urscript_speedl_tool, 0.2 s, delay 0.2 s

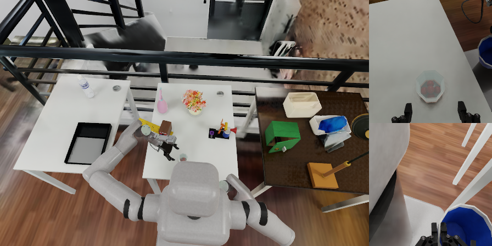R 29 1249 253, -75 66 -10, -25 -13 96, 5. L -60 1167 496, 67 71 -21, -31 0 -95, 69. Camera 1279, 0 85 52, 100 0 0

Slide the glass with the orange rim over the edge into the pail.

speedl(in_tool([-0.019, 0.018, 0.058, -0.15, -0.02, 0.14]), a=5) # right
rq_move(255) # right
speedl(in_tool([-0.005, -0.003, -0.004, 0.00, -0.02, 0.00]), a=5) # left
rq_move(0) # left
